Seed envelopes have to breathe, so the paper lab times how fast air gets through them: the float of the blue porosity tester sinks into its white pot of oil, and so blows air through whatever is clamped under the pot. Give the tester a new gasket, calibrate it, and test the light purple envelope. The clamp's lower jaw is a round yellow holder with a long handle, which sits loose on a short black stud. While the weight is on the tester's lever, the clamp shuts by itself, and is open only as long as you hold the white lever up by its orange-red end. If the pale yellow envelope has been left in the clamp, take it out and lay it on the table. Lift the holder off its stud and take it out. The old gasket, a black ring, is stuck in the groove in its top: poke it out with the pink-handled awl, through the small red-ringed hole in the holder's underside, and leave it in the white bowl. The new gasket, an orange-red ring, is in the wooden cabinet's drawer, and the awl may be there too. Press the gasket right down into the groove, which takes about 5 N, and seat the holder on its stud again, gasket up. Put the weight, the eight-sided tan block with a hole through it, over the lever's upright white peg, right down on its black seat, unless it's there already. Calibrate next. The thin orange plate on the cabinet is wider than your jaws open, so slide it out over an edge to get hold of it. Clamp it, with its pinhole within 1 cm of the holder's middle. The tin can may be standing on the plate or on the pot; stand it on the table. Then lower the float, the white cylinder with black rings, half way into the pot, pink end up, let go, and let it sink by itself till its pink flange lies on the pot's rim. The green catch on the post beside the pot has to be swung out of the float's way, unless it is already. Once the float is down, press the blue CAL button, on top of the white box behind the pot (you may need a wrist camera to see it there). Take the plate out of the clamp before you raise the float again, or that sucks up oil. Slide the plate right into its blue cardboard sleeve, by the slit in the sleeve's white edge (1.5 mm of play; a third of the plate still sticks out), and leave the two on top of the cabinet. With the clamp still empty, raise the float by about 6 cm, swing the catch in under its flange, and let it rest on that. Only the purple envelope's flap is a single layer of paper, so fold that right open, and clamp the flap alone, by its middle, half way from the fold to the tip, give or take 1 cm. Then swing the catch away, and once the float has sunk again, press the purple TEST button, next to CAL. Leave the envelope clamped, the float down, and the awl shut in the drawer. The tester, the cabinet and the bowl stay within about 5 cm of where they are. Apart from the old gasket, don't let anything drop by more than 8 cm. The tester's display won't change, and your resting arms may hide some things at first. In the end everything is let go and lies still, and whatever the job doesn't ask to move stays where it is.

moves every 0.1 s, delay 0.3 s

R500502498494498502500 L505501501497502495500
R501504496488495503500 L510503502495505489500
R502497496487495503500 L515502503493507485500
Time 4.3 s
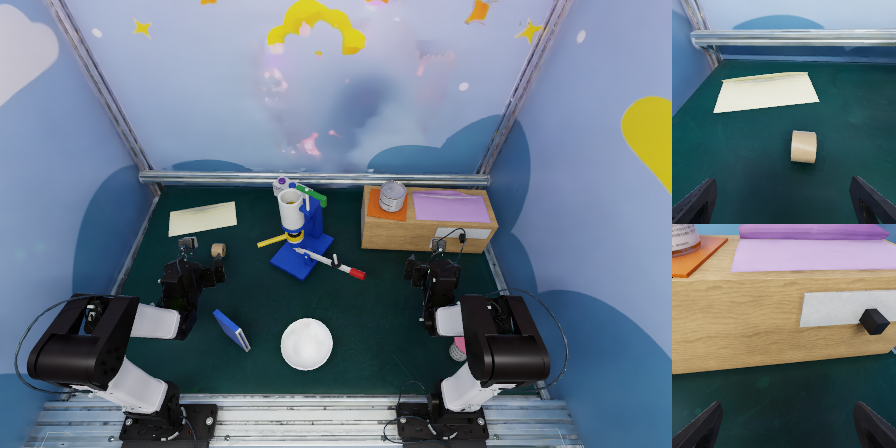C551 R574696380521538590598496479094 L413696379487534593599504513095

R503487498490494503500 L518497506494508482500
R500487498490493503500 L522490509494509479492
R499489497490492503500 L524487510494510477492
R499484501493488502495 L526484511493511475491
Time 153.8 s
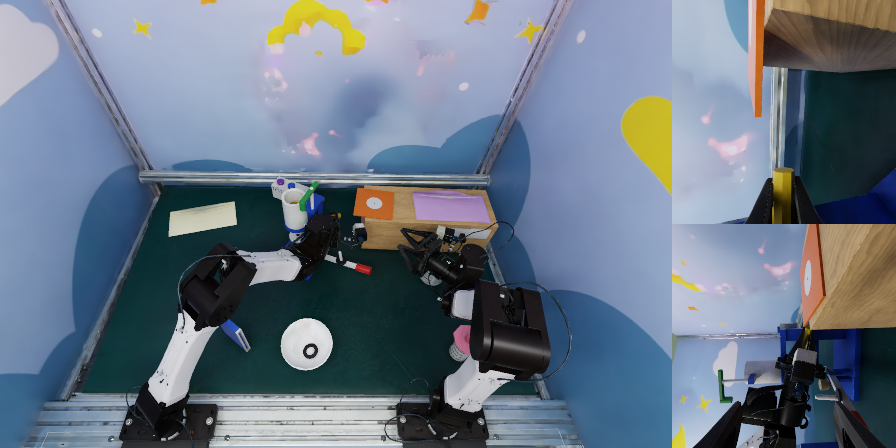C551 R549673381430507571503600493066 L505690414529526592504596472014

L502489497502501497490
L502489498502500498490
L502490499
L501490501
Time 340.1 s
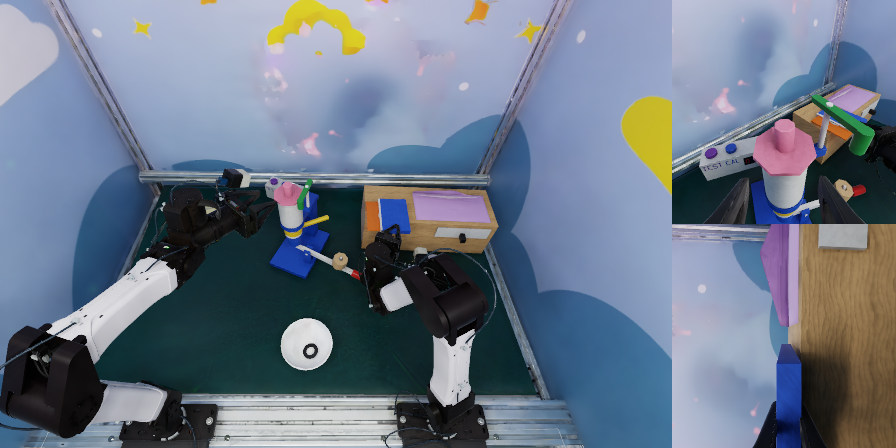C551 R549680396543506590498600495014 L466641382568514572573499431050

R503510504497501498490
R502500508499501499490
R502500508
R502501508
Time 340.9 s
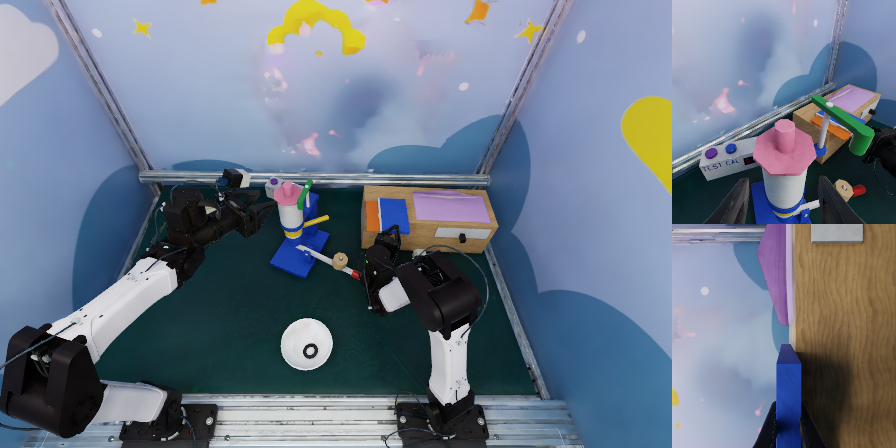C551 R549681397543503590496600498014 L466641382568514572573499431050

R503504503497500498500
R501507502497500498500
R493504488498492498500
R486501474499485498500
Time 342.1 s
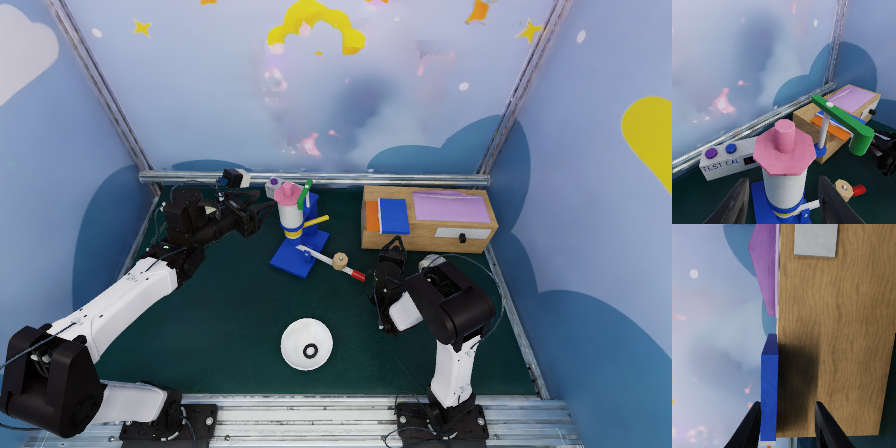C551 R550685387532508595503600491039 L466641382568514572573499431050

R496490495481497427500
R497490495480497425500
R497491495480497424505
R498491495479497423505
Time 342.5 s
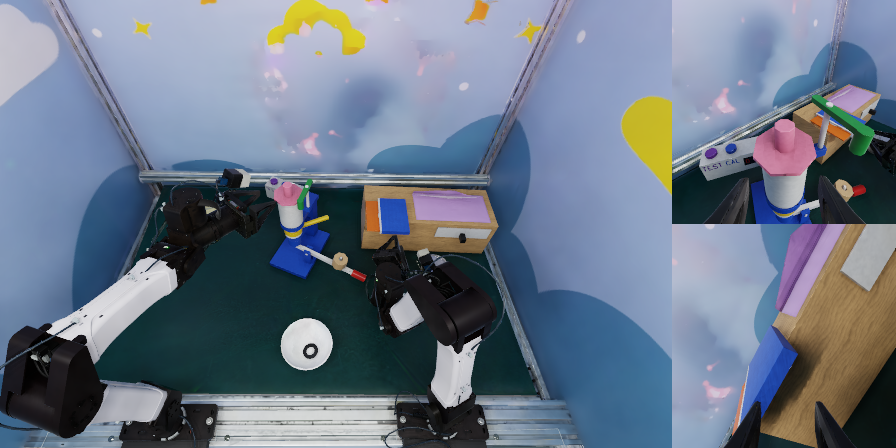C551 R549684386532507595552582476039 L466641382568514572573499431050

R496500497483490444500
R494507499486486466500
R494507499490486483500
R495504499493487493500
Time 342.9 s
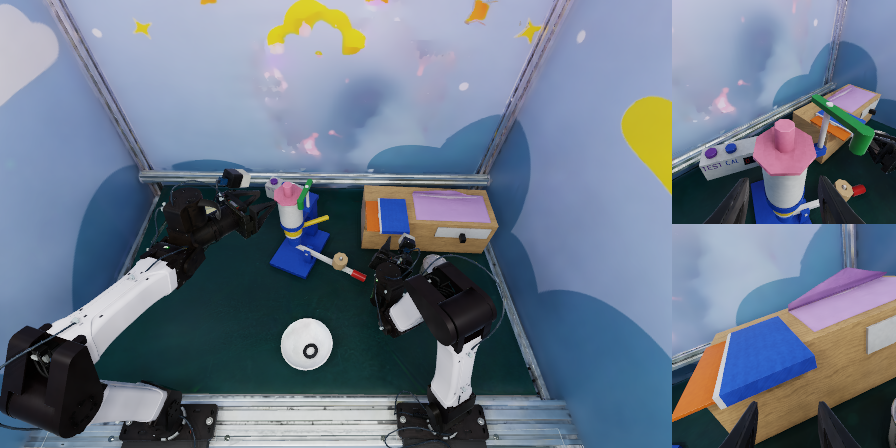C551 R549684386532506594592520467043 L466641382568515572573499431050

R494500497496486498500
R493495498498485502500
R492492499500484503500
R496487500502487504500
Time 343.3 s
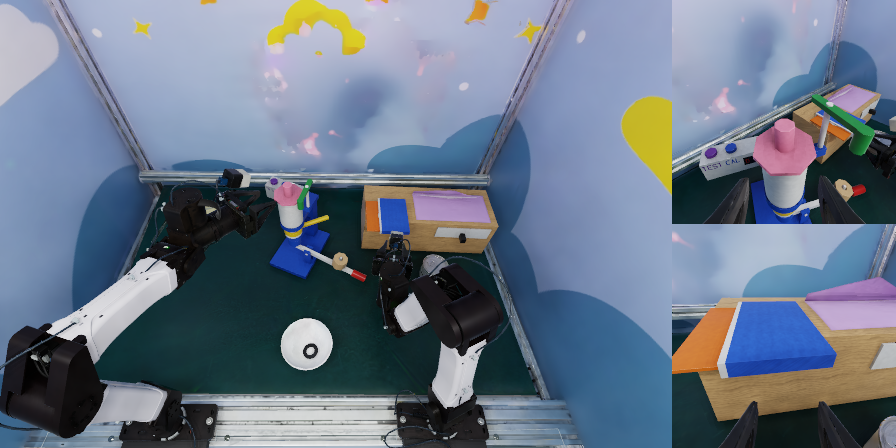C551 R548688387522512597598496478043 L466641382568515572573499431050

R501484500504491504500
R500483500505494504500
R498483500506496503500
R496485499505497503500
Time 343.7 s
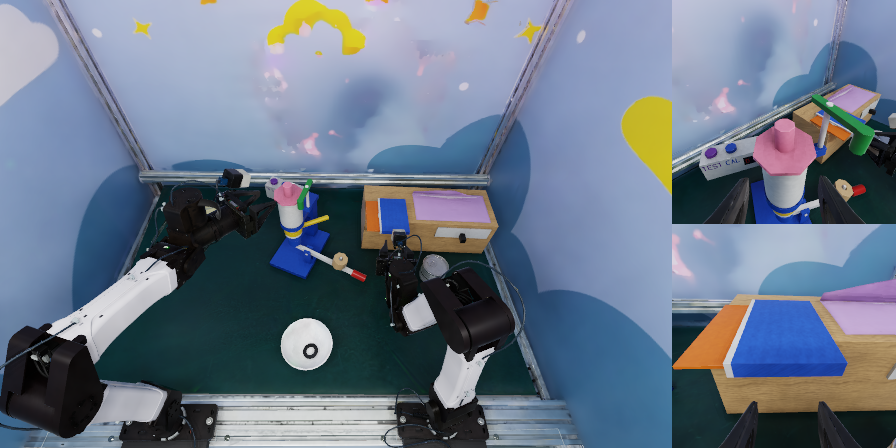C551 R548687388511514598599497490043 L466641382568515572573499431050

R497485498505498503500
R499485498505499503500
R499485498505499503500
R500485498505500503500
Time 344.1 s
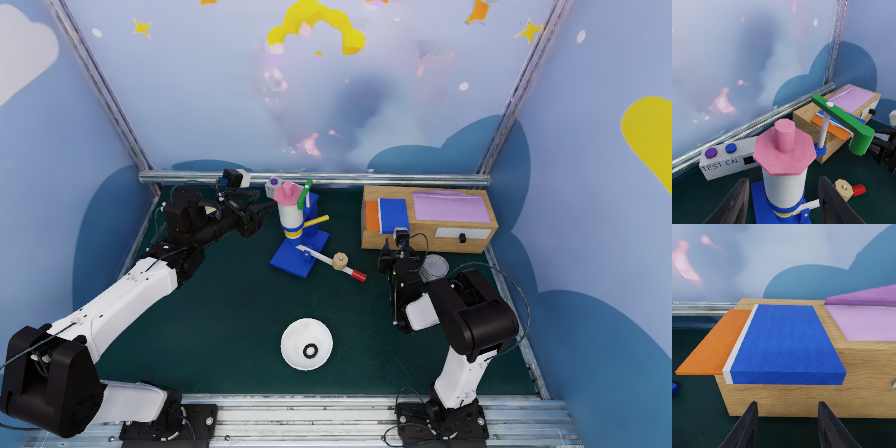C551 R548686389507514599600498493043 L466641382568515572573499431050

R500485498505500503500
R500487498504500502500
R500492498503500502500
R500497498
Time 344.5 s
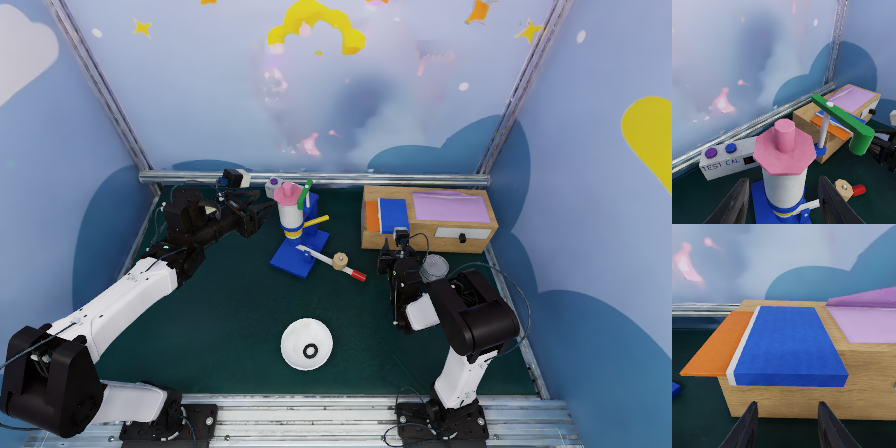C551 R548686389506513599600499494043 L466641382568515572573499431050

R500500499
hold
hold
hold
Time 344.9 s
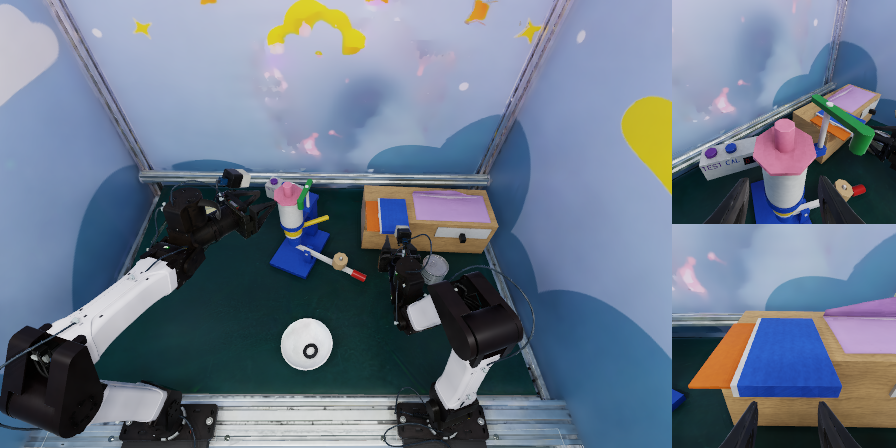C551 R548682389506509599600500494043 L466641382568515572573499431050

R498501512
R496501523500499499500
R497501530
R499504530
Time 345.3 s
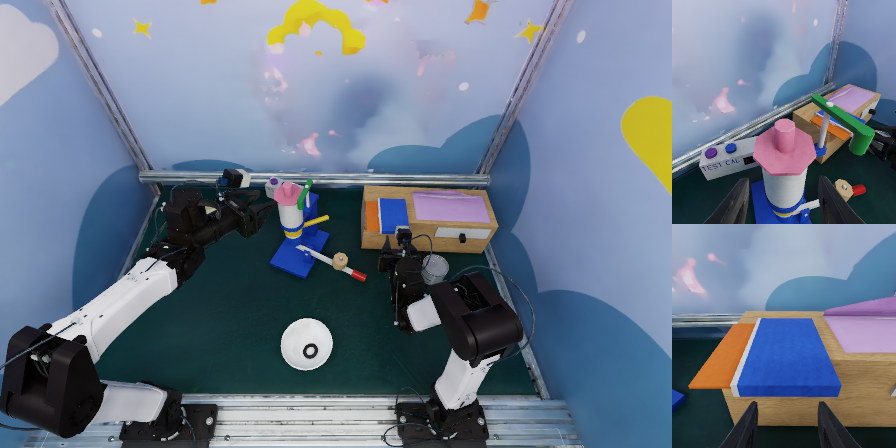C551 R548682389506509599600501494043 L466641382568515572573499431050

R500507526497500497500
R500509524496500497500
R500509525496500497500
R502510525497500497500
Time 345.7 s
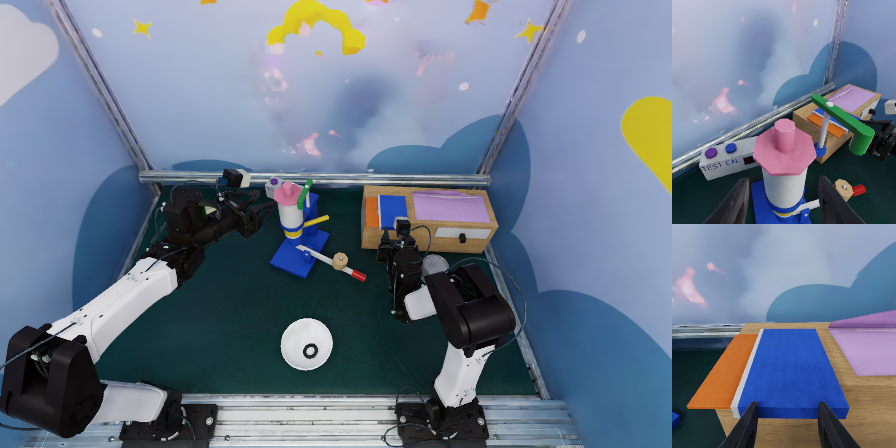C551 R547680396506506600600503494043 L466641382568515572573499431050

R503512514496500498500
R503513502495500498500
R502512497495500498500
R502512498495500498500
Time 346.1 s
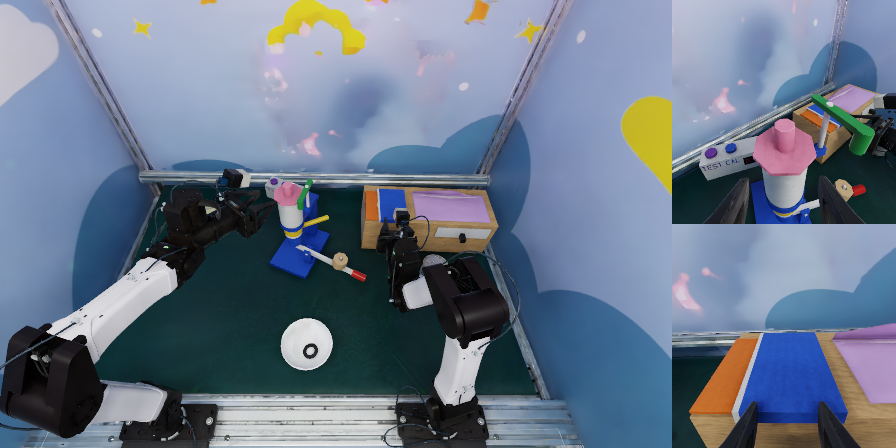C551 R547679402506505600600503494043 L466641382568515572573499431050

R503510484494503498500
R505508470492505497500
R507507460491507497500
R496492459494506498500
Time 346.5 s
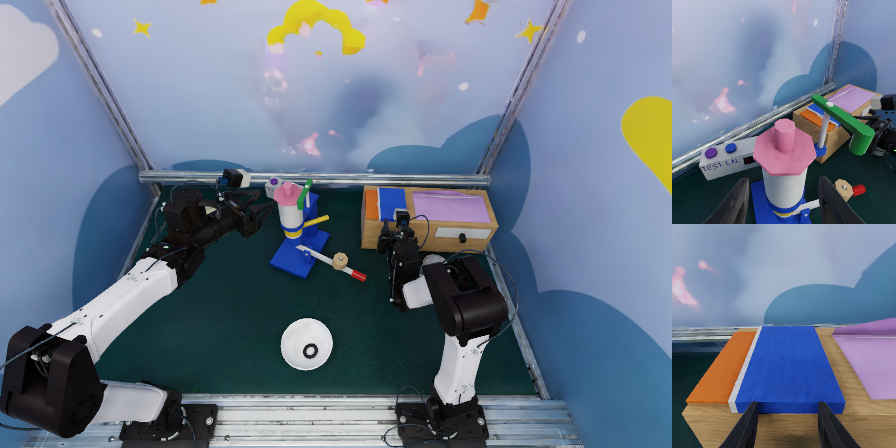C551 R548681402506507600600502494043 L466641382568515572573499431050

R486485459495504498500
R476477461497502498500
R473473464498502497500
R472470468498502497500
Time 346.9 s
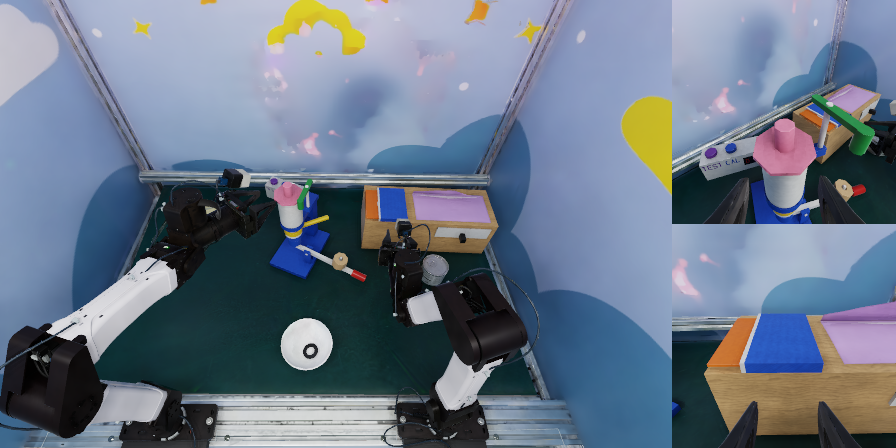C551 R548680392508511599600501491043 L466641382568515572573499431050

R473469470498503497500
R470463471499503498500
R468457472501503499500
R467468477500502498500
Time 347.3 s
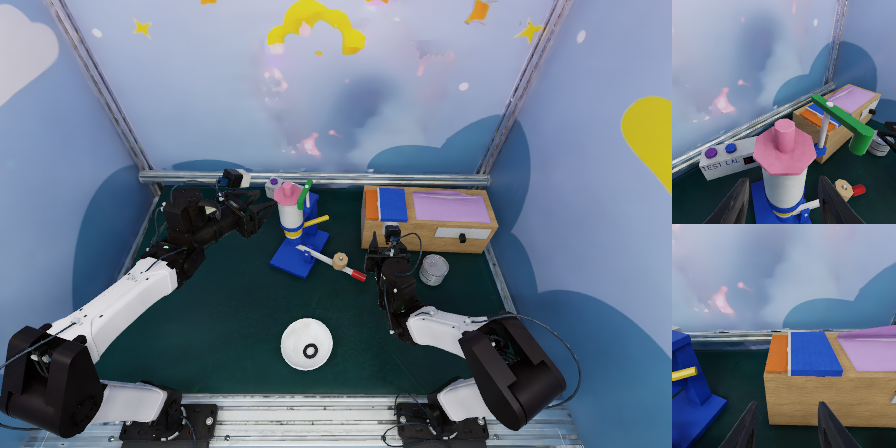C551 R536666379504507600600503496043 L466641382568515572573499431050

R469481483498503496500
R470491488496503493500
R480497494496503493500
R477495495497502493500
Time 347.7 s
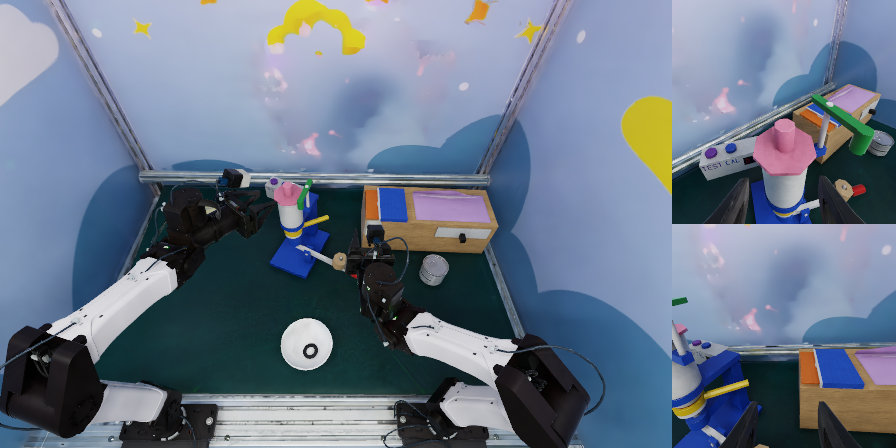C551 R521650368499501600600506501043 L466641382568515572573499431050

R473493495498502493500
R462488493499500493500
R471491495500500493500
R472492496499500493495
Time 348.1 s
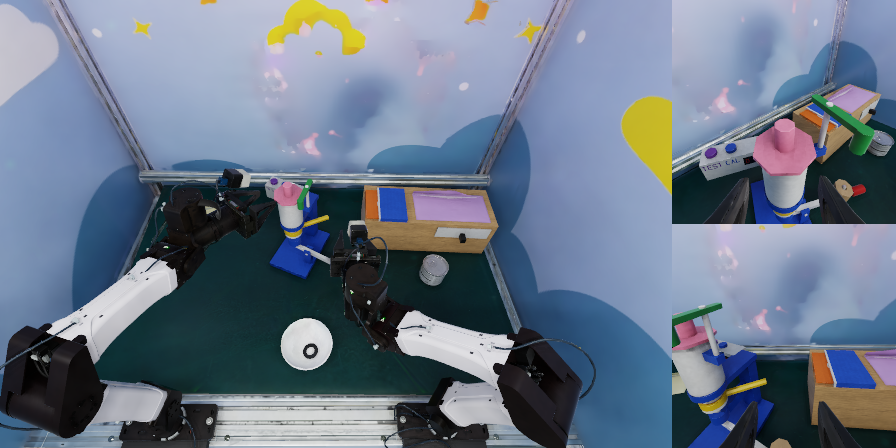C551 R513647365498503600600504502043 L466641382568515572573499431050

R469493497499500493495
R459490497500498493500
R467494497499499493500
R469495500499498494500
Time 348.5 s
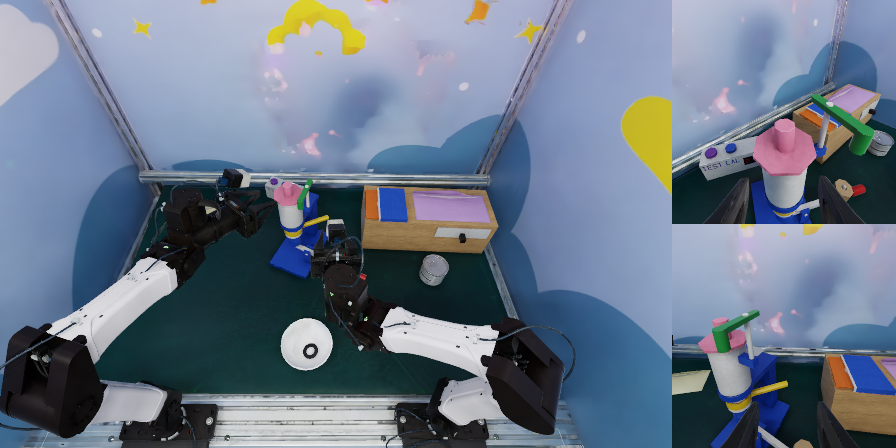C551 R502643363494502600600503506041 L466641382568515572573499431050

R470494501500498496500
R468493502500497496500
R469495501500496496500
R479497501500497496500
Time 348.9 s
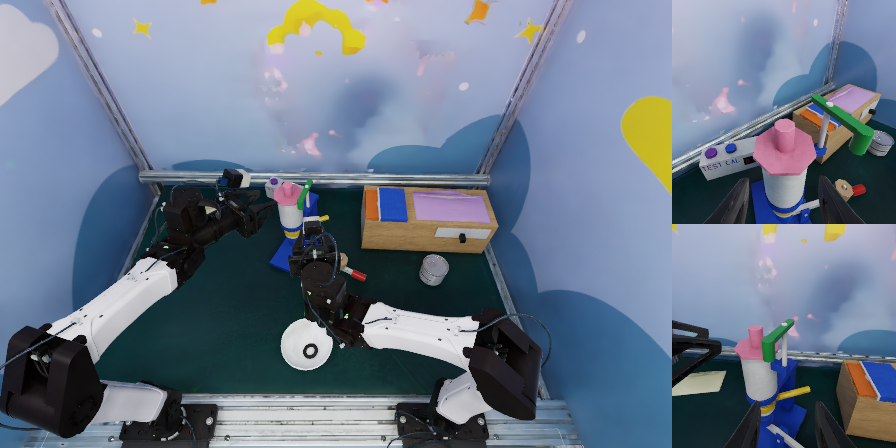C551 R491640362490501599599502510039 L466641382568515572573499431050

R491500504499499495500
R499503506499500495500
R502504508499500495500
R503503509499500495500
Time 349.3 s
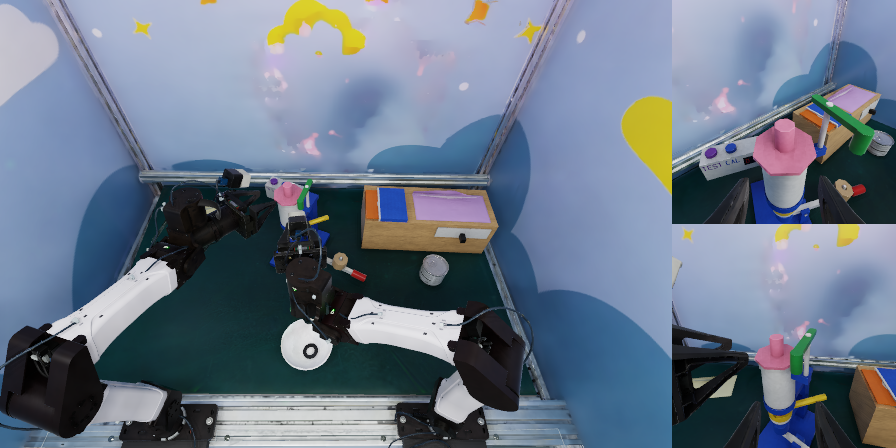C551 R484637363488500599599504512039 L466641382568515572573499431050

R505504509499500495500
R505504508499500495500
R505504507499500495500
R505504505499500495500
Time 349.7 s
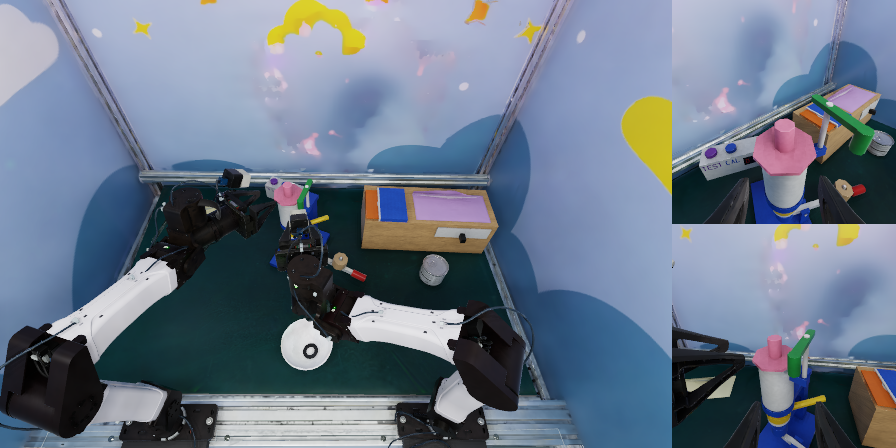C551 R485637364488500599599503512039 L466641382568515572573499431050

R503504503498500496500
R501503502499500497500
R500502501499500497500
R500502501499500497500
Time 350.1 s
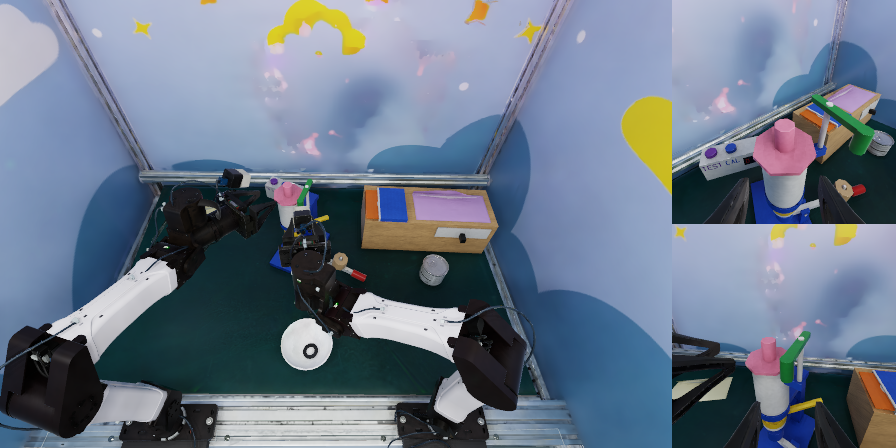C551 R486638366488500599599503512039 L466641382568515572573499431050

R500502501499500497500
R500502501499500497500
R500502501499500497500
R500502501499500497500
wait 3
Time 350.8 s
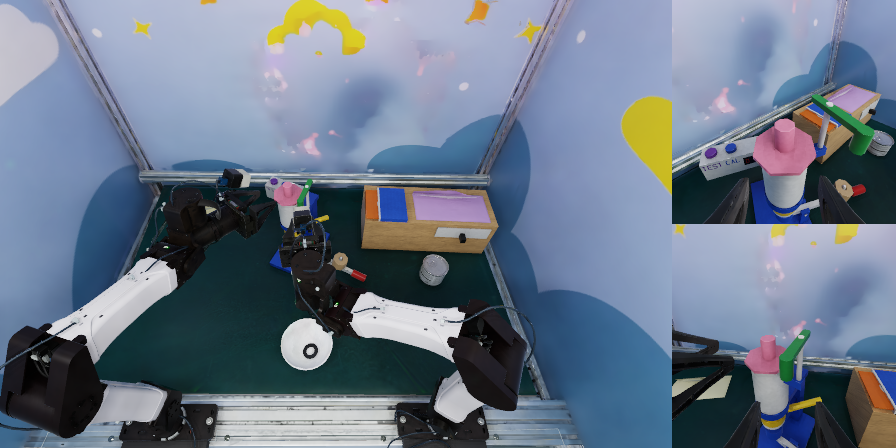C551 R486638367488501599599502512039 L466641382568515572573499431050

R500497500
R500496500
R500496500
R500496500
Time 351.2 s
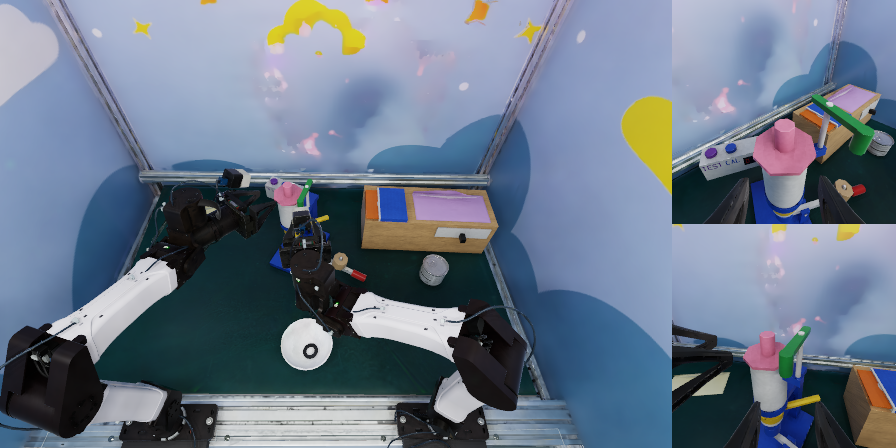C551 R486639367488502599599500512039 L466641382568515572573499431050

R500497500
R500497500
hold
hold
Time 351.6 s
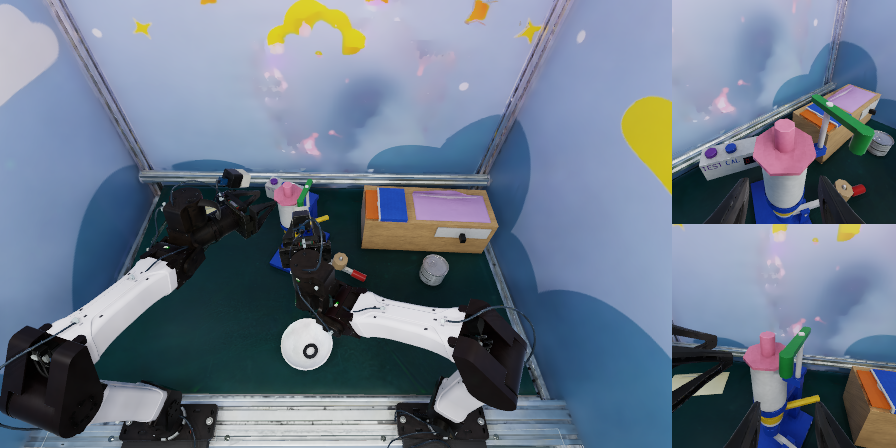C551 R486639367488502599599500512039 L466641382568515572573499431050

hold
hold
hold
L506496508502500500500
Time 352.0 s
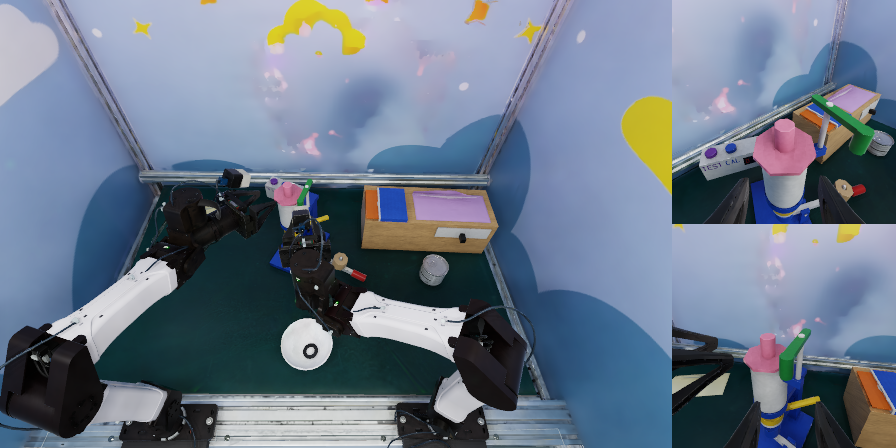C551 R486639367488502599599500512039 L466641382568515572573499431050

L512492515504500499500
L517493521504500499500
L518496524503499499500
L517498524503499499500
L516497523503499499500
L511496517503498499500
L509497515502498499500
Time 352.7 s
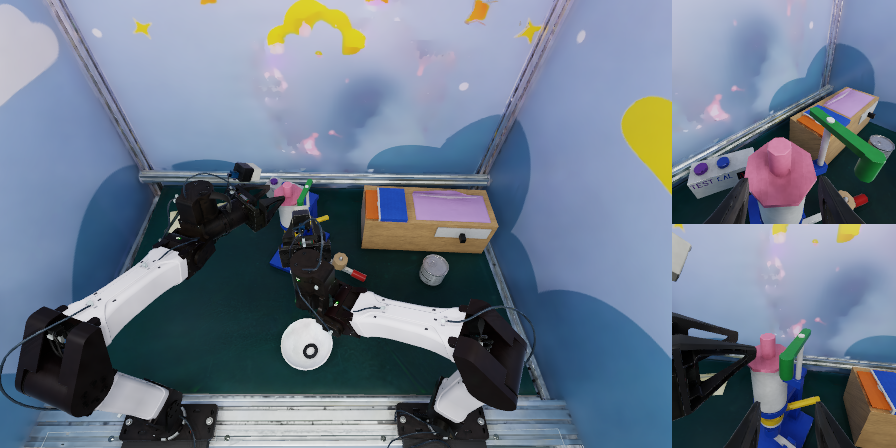C551 R486639367488502599599500512039 L471640386570514570571500430050

L508499513
L507500514
L505502511
L503502510500498500492
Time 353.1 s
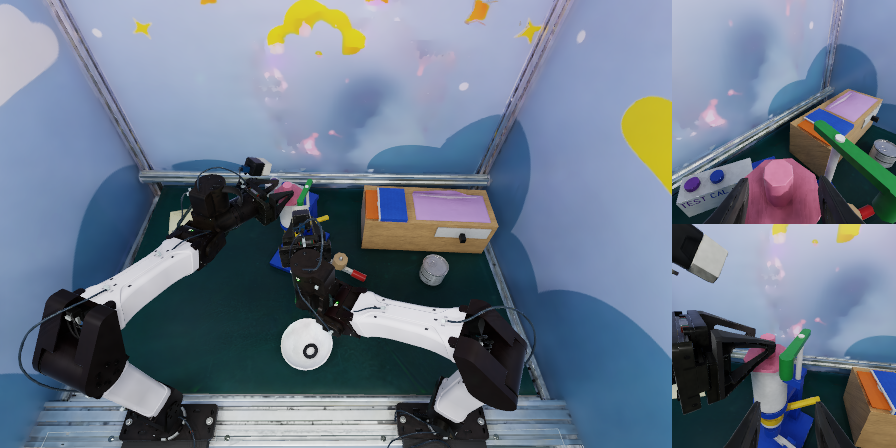C551 R486638367488502599599500512039 L476641391570513570570500429050

L503502509500498500492
L504503509500498500495
L505507508
L503509507498498500500
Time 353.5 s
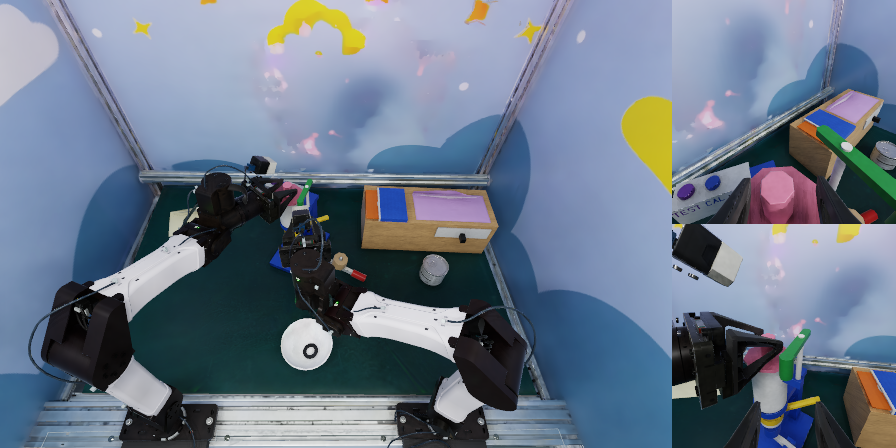C551 R486638367488502599599500512039 L478642393571513570570500429047

L501507506498498500500
L500503506
L500502505
L500503505
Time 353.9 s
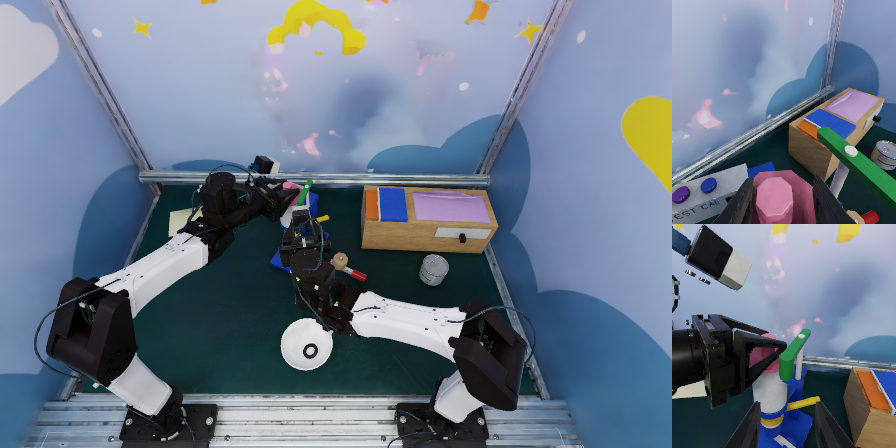C551 R486638367488502599599500512039 L479643394571514569570500429042

L499504505
L499505505
L500504504
L500502503
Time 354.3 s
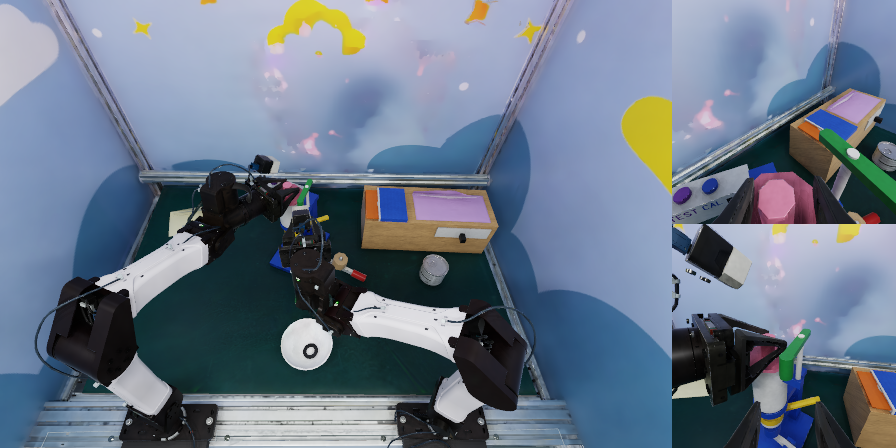C551 R486638367488502599599500512039 L479642395570514570570500429042

hold
L500498500
hold
hold
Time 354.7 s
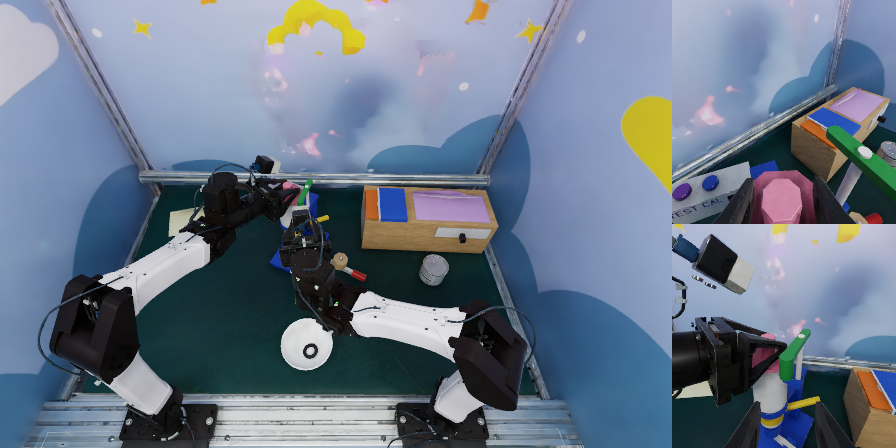C551 R486638367488502599599500512039 L479644396569515571571499430042

hold
L500499499500501500495
L500500500500500500495
L500499500500500500492
L500500499500500500492
L500500500500500500492
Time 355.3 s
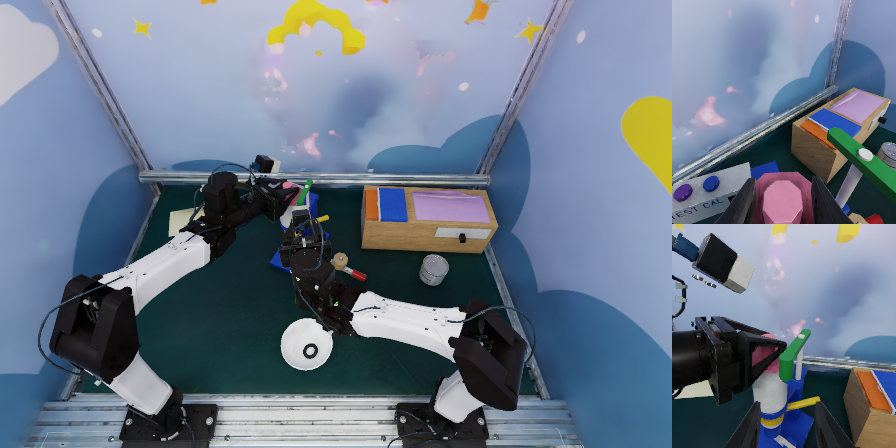C551 R486638367488502599599500512039 L479644396569515571572499430039

L500500500500500500492
L500500500500500500492
L500500499500500500492
L500500499500501500492
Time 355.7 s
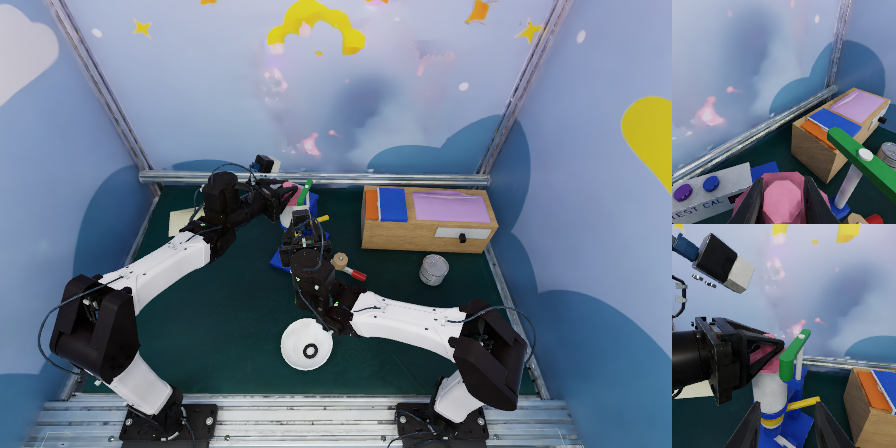C551 R486638367488502599599500512039 L479644396569515571572499430029

L500500499500501500495
L500500499500501500495
L499493499501501499506
L499486498502501499500
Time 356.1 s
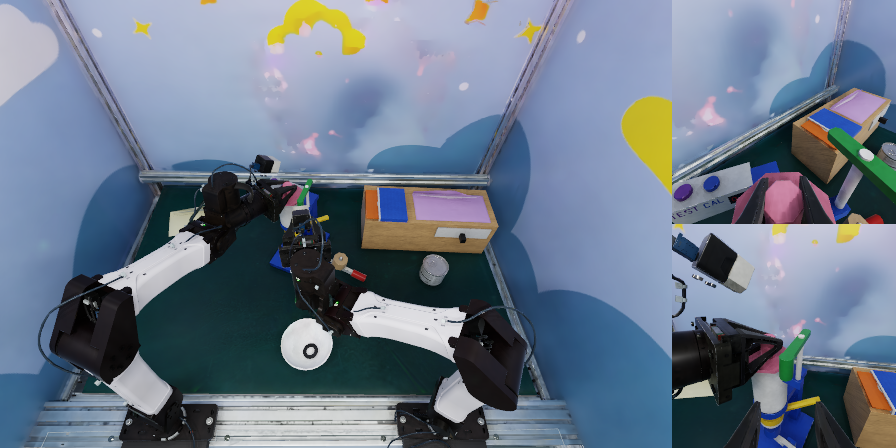C551 R486638367488502599599500512039 L479644396569515571572499430022

L499487498
L499487498
L499487498503500498500
L499487498503500498500
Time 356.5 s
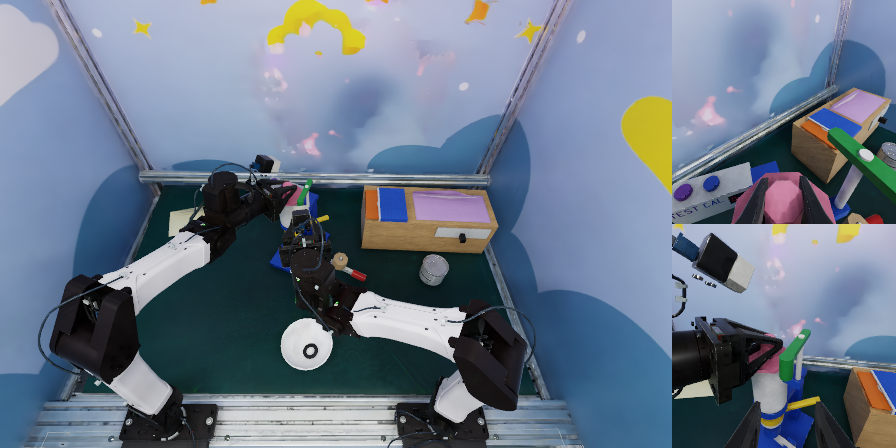C551 R486638367488502599599500512039 L479644396569515571572499430022

L499487498503501498500
L499487499503500498500
L499488498
L499488498
L499488498
L499488498
L500489498
L500490498
L500491499
L500492499
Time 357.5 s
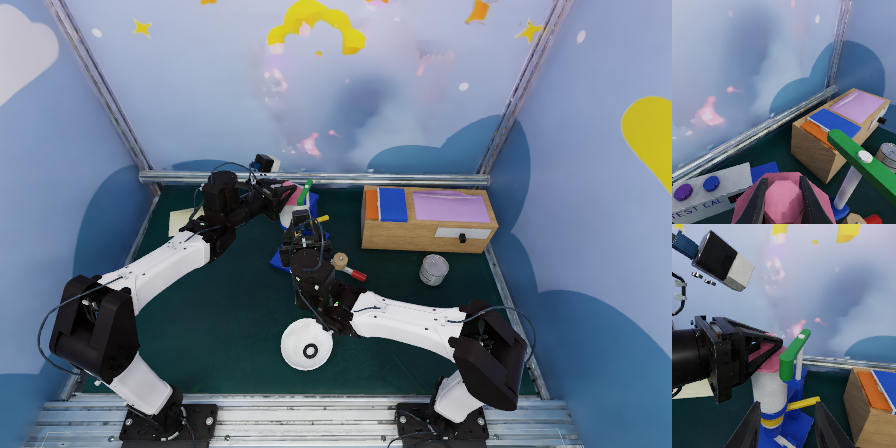C551 R486638367488502599599500512039 L479643396569515571572499430022

L500493499
L500494499
L500496500
L500497500
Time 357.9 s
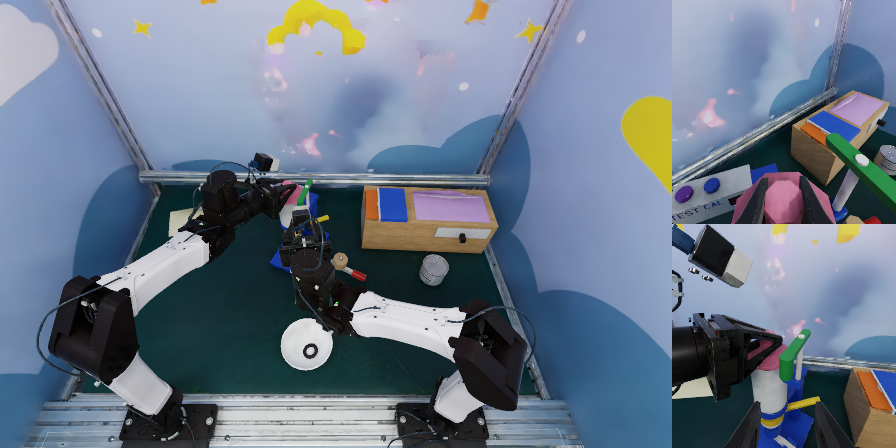C551 R486638367488502599599500512039 L479642396569514571572499430022

L500498500
hold
hold
hold
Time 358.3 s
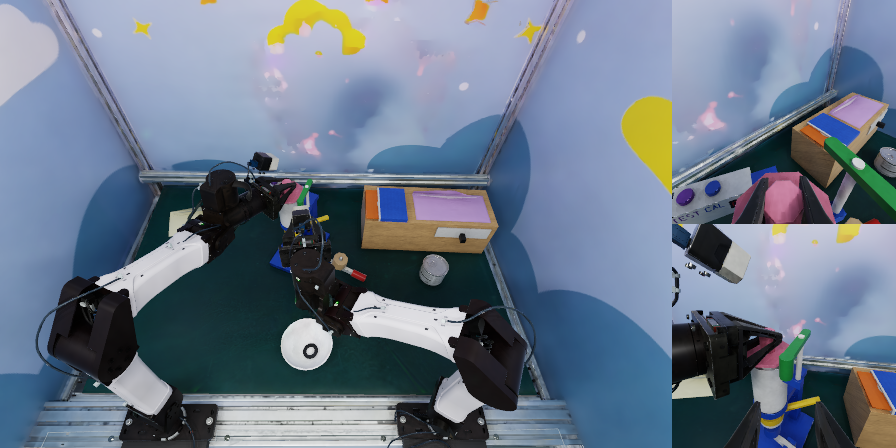C551 R486638367488502599599500512039 L479641396569513571572499430022

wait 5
L500495500
L500489500
L500483500
L499481500
R495504510500498499500 L499482500
R489508519499496499500 L499485500
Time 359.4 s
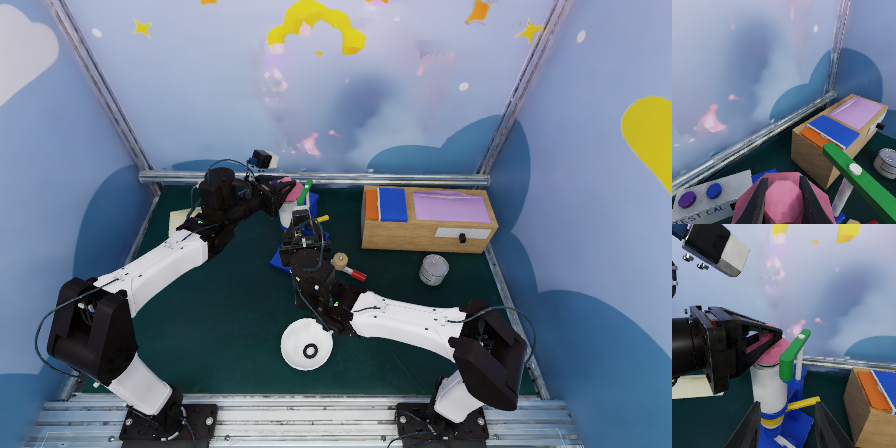C551 R486638367488502599599500512039 L479638396569512571572499430022

R488508527499496499500 L499488501
R486510528499496498500 L499491501498500501500
R488511519499496498500 L499497501
R489508516499497499495 L499503501497500501500
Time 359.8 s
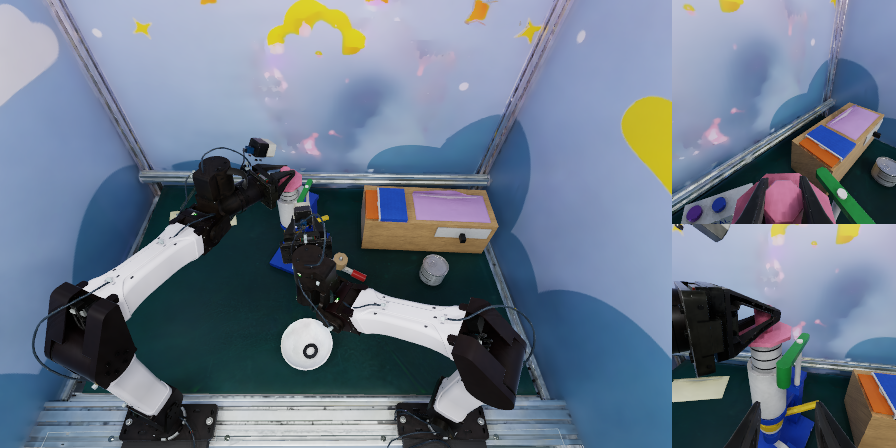C551 R486638370488501599599501512039 L479630396570510571571501430022

R491506514499497499495 L499507501497500501500
R491505515 L499507501497499501500
R493508513 L500508501497500501500
R493510512499499498500 L500508501497500501500
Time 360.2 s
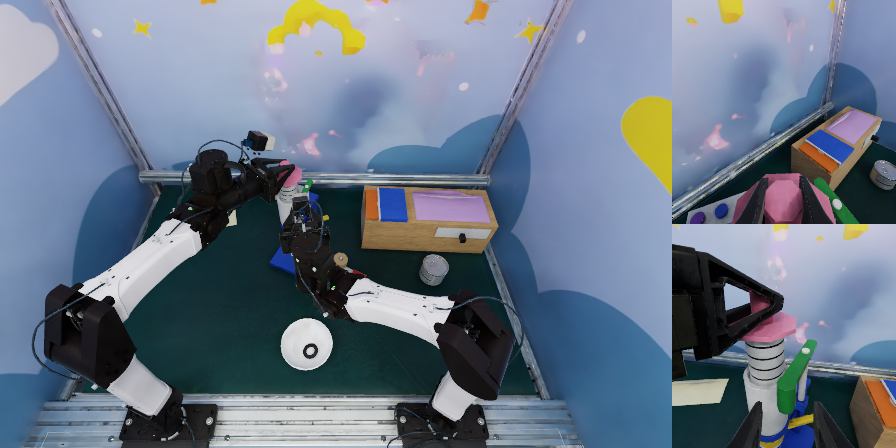C551 R485638376487502599599501513036 L479626395570509571571501430022

R494511512 L499507502497499501500
R494510512 L500507501
R495507509499500499500 L500507501
R495505505 L499506502
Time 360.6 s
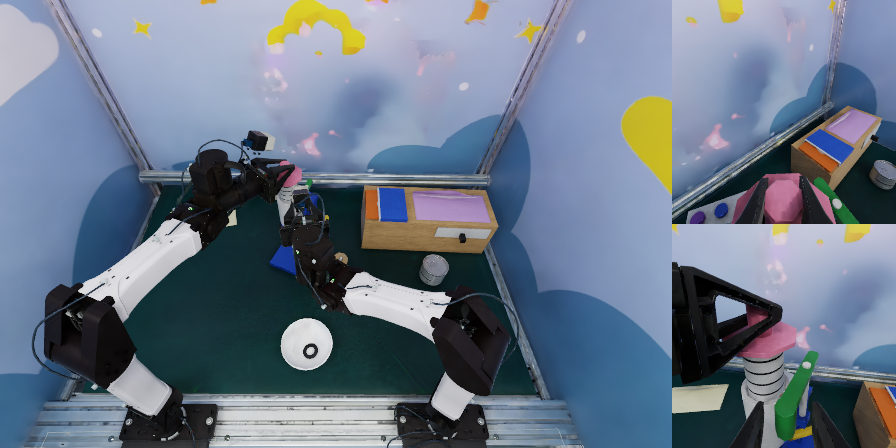C551 R485637380486501599599502514035 L479626395570510571571501429022

R495507503 L499506502
R495509503 L499506501
R495509503 L500506501
R495509503 L500506501
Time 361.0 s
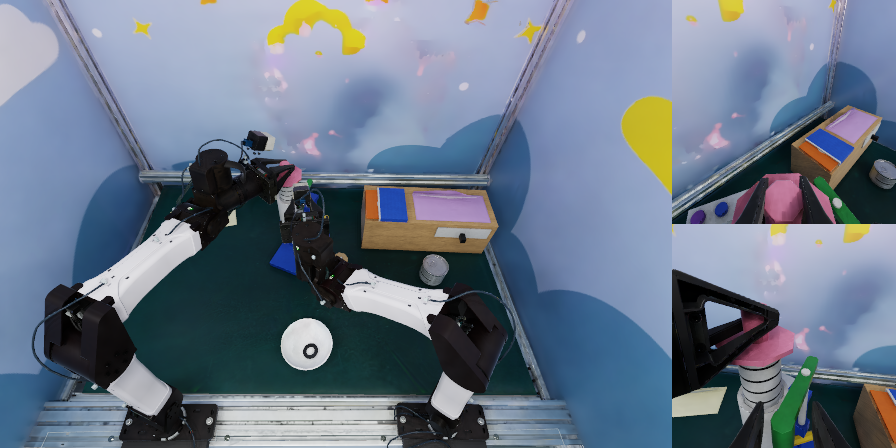C551 R485637381487500599599502513035 L479627395570510571571501430022

R495509503 L500506501
R495509502 L500505501
R497507502 L499505501
R498503501 L499505501
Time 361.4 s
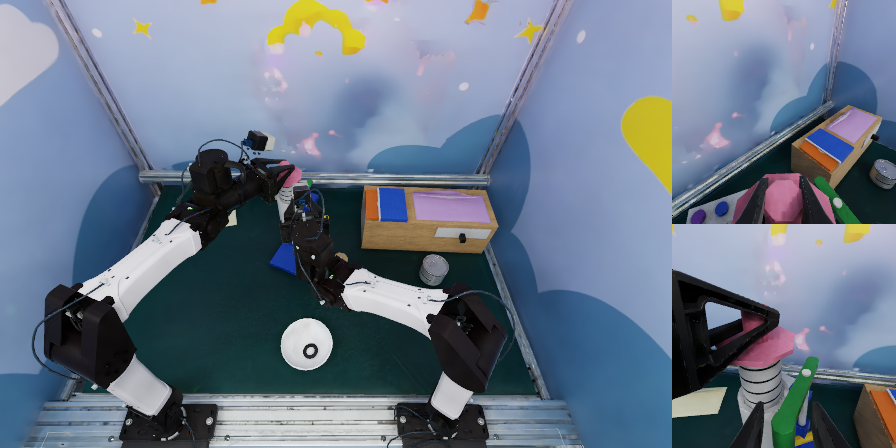C551 R485637382487500599599502513035 L479627395570510571571501430022

L500505501
L500505501
L500505501
R500502500 L500504501
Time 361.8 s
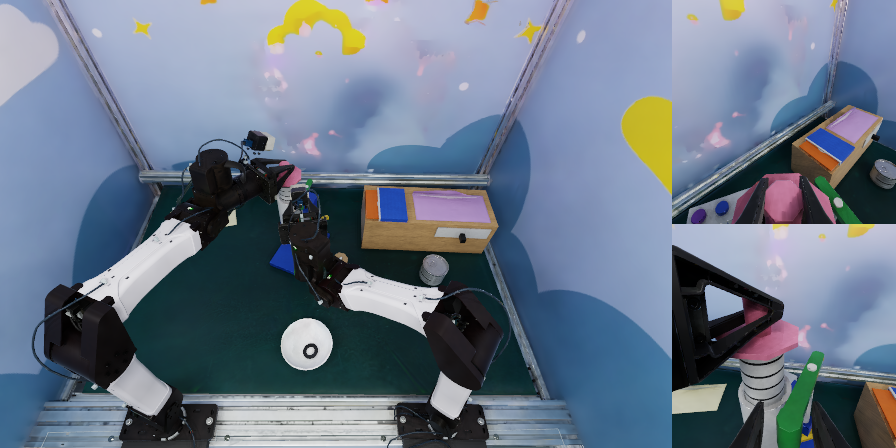C551 R484639382487501599599501513035 L479627396570510571571501430022

L500504500
L500504501
L500504501
L500504500
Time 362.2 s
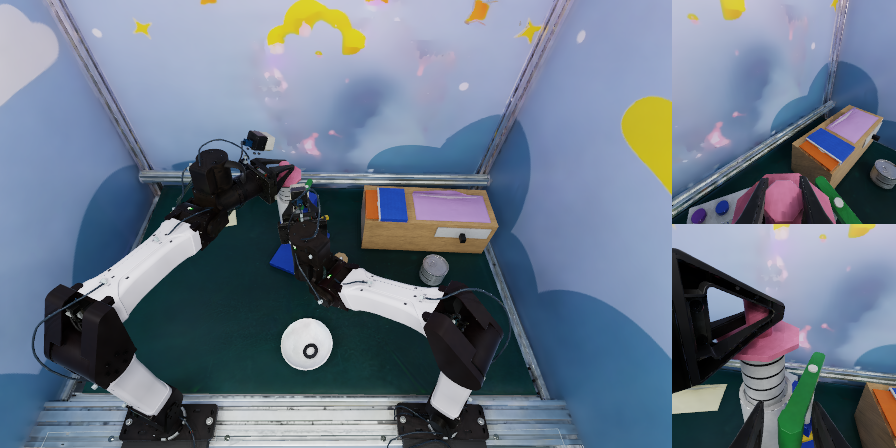C551 R484639382486502599599501514035 L479627396569510571572500430022

L501504500
L501504500
L500504501
R505501498500497500500 L500504501
R510501496500494500500 L500504501
R514500496500492500495 L501503500
R517495494501492501495 L500503500
R514489494502492503500 L500503500
R513490494502492503500 L500503501
R513490496502493503500 L500503500
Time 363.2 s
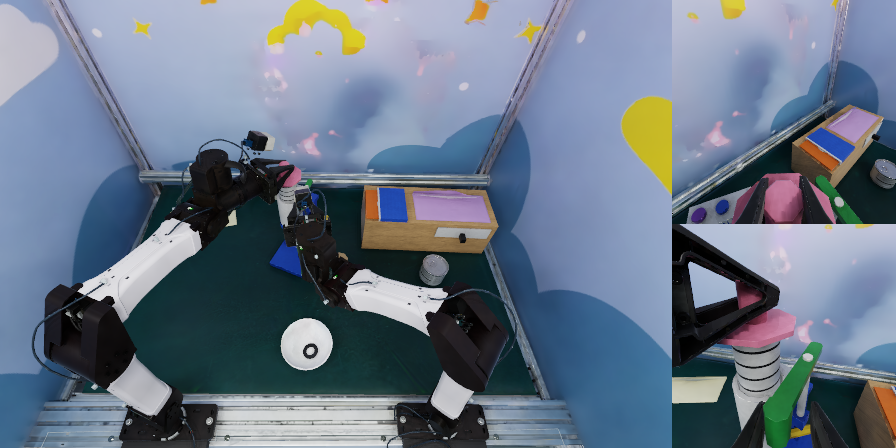C551 R485642383483504598599499517033 L479627396569511571572500430022

R514490497502493503500 L500503500
R514491498502493503500 L501502500
R514491498502494502500
R513492498502494502500
